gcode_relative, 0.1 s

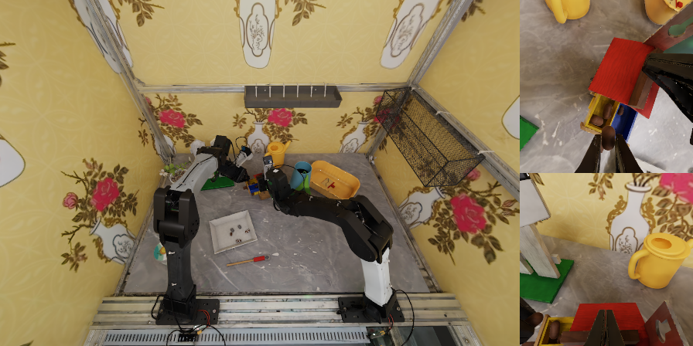R 488 42 154, 90 31 -32, 32 -95 0, 0. L 469 122 139, 21 -56 -80, -69 -67 28, 12. Camera -59 61 802, 64 0 -77, -1 -100 -1

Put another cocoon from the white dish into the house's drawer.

T2 G91 G1 X1.5 Y-1.5 Z-2.0 A-0.2 B-0.3 C-1.1 S10.8
